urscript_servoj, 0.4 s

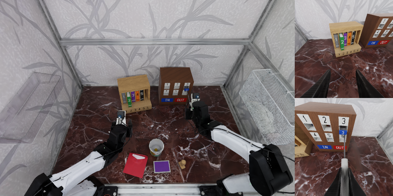R joints 23 82 48 3 21 8, 410 -201 170, 88 -2 -48, 0 -100 6, 16. L joints -35 62 27 12 -29 -12, 318 178 172, 94 -8 -35, -8 -100 0, 57. Camera -119 59 889, 64 0 -77, -1 -100 0
servoj([0.3934, 1.4346, 0.8317, 0.0565, 0.3598, 0.1447]) # right
rq_move(213) # right
servoj([-0.6123, 1.0750, 0.4634, 0.2054, -0.5049, -0.2031]) # left
rq_move(101) # left

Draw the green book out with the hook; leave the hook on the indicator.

servoj([0.4291, 1.3049, 0.7495, 0.0292, 0.3890, 0.1657]) # right
rq_move(254) # right
rq_move(100) # left
